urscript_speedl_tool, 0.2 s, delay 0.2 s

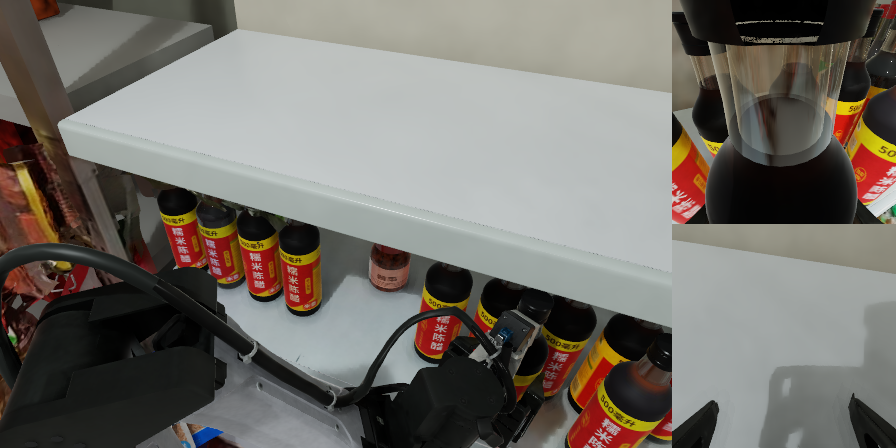R 375 219 349, 14 52 84, 99 -2 -16, 92. L 212 484 318, 72 22 66, 68 1 -74, 64. Camera 638, 0 64 77, 100 0 0

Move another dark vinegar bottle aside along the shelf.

speedl(in_tool([0.000, 0.000, 0.000, 0.00, 0.00, 0.00]), a=5) # right
rq_move(0) # right
speedl(in_tool([-0.081, 0.005, 0.052, -0.03, -0.13, 0.06]), a=5) # left
rq_move(192) # left
